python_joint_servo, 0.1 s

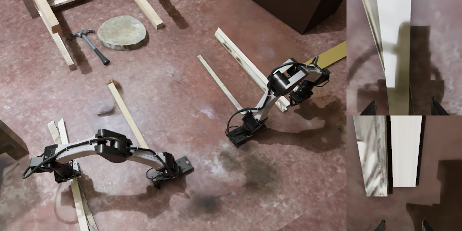R joints -90 100 65 -56 1 -92, -2 -518 61, 0 0 -100, 3 -100 0, 36. L joints 66 132 112 -71 1 74, 180 626 60, 0 -1 -100, -13 -99 1, 57. Camera -378 419 1292, 44 -24 -87, -49 -87 0
right.servo_j([-1.575, 1.740, 1.140, -0.981, 0.010, -1.603])
right.gripper.move(0.036)
left.servo_j([1.154, 2.298, 1.954, -1.245, 0.012, 1.290])
left.gripper.move(0.057)

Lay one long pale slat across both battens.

left.servo_j([1.173, 2.304, 1.937, -1.209, 0.013, 1.312])
left.gripper.move(0.056)
